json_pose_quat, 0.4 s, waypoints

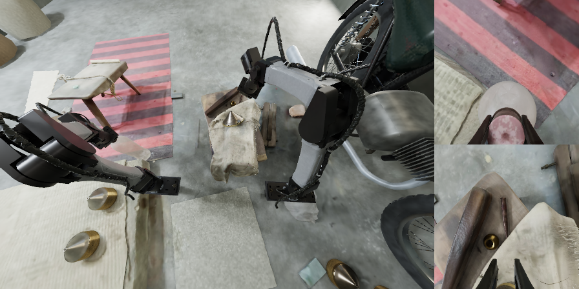R 471 -106 394, 46 7 -88, -34 -91 -25, 20. L 219 599 314, 32 40 -86, 80 -59 2, 33. Camera -39 5 884, 40 4 -92, 5 -100 -3
{"right": {"position": [0.471, -0.106, 0.394], "rotation": [0.084, -0.950, 0.199, -0.226], "gripper": 0.020}, "left": {"position": [0.219, 0.599, 0.314], "rotation": [0.110, -0.859, -0.437, -0.243], "gripper": 0.033}}

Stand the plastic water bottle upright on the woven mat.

{"right": {"gripper": 0.021}, "left": {"position": [0.248, 0.638, 0.419], "rotation": [0.114, -0.824, -0.450, -0.324], "gripper": 0.000}}
